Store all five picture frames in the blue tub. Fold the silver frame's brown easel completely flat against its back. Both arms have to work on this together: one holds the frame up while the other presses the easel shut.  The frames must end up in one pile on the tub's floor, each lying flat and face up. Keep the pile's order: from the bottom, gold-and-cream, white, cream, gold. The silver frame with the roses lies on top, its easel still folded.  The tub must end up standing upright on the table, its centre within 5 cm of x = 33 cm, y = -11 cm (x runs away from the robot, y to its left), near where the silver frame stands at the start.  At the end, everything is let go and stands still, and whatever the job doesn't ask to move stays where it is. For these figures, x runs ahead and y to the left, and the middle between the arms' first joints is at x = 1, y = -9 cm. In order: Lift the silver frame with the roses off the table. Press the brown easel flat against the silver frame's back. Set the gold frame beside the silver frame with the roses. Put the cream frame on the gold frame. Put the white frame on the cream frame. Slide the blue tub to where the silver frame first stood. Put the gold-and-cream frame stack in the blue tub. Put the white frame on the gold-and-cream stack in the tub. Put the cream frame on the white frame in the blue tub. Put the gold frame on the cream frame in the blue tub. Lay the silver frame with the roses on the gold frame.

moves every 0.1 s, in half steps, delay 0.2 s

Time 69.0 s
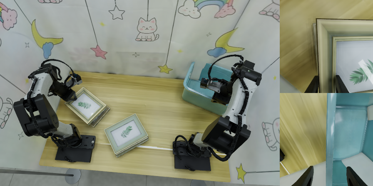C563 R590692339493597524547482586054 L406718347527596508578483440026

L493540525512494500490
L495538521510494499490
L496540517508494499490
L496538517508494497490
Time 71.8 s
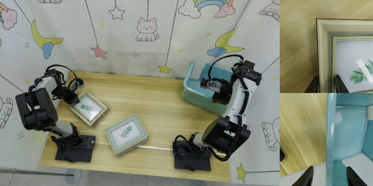C563 R590692339493597524547482586054 L406729349526596511578485440037

L499468508504494499500
L503430506504496499500
L522426499506512499500
L543440488506528499500
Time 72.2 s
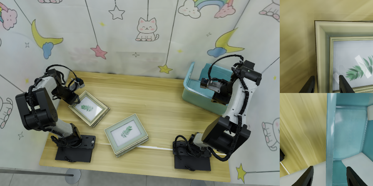C563 R590692339493597524547482586054 L406725349527596510579484440037

L566472469500542498500
L574486464498550498500
L572488468502552498500
L571486470504552499500
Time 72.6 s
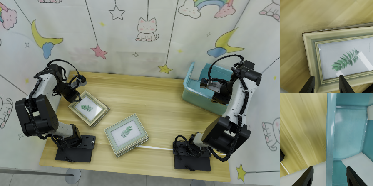C563 R590692339493597524547482586054 L414717347528596506567485428037

L571488470504552499500
L571488470504552497500
L569488473504552497505
L569486475506552497505
